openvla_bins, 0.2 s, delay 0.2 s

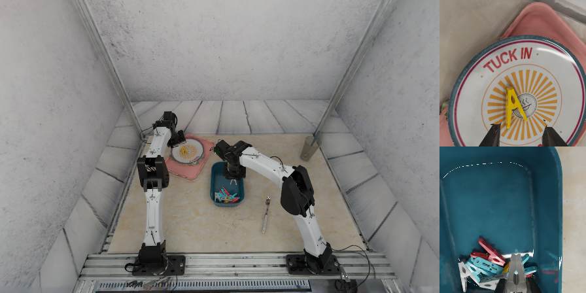R 67 149 892, 4 51 86, 99 6 -8, 18. L -227 -19 1064, 14 29 95, 93 -37 -2, 34. Camera 879, -1 -67 -74

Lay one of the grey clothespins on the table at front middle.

128 128 129 128 128 128 29 128 128 128 128 128 128 94
